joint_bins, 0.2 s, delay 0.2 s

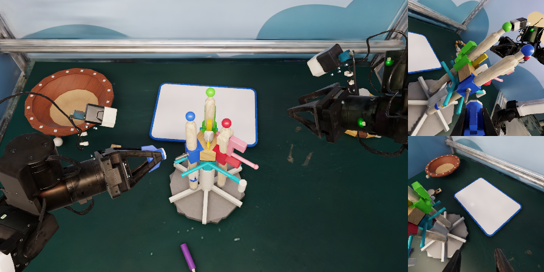R joints 3 77 67 -33 -38 -23, 361 -183 254, 55 64 -54, 72 -69 -9, 37. L joints -19 57 31 14 43 -39, 262 95 238, 45 -88 -17, -54 -41 73, 20. Camera 4 10 703, 54 -1 -84, -1 -100 1

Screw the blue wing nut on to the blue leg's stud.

128 128 128 128 128 128 98 128 141 117 157 126 122 1
